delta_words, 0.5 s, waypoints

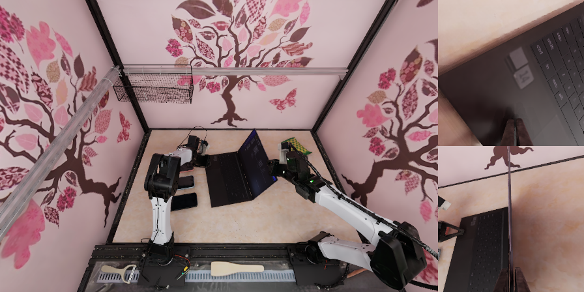R 237 673 468, -34 53 78, 92 35 16, 5. L -55 846 575, 50 82 28, 85 -41 -32, 0. Camera 870, 0 77 64, 100 0 0

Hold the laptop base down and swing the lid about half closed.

R left 49 up 10 near 9 tipaway 2 tipright 14 close 5 L down 13 near 1 tipaway 0
